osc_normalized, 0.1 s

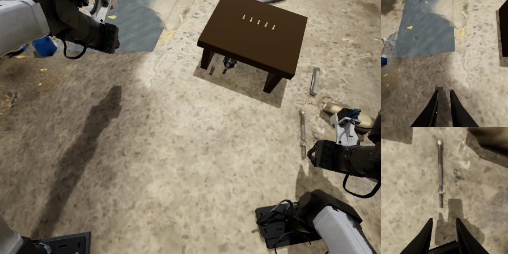R 139 -401 262, 30 -14 -94, -37 -93 3, 44. L 518 125 319, 52 -23 -82, -41 -91 0, 23. Camera 58 -2 745, 38 -12 -92, -14 -99 7

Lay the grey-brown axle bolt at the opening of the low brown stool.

[0.000, 0.002, 0.001, -0.004, -0.002, 0.002, 0.06, 0.000, 0.000, 0.000, 0.000, 0.000, 0.000, 0.49]
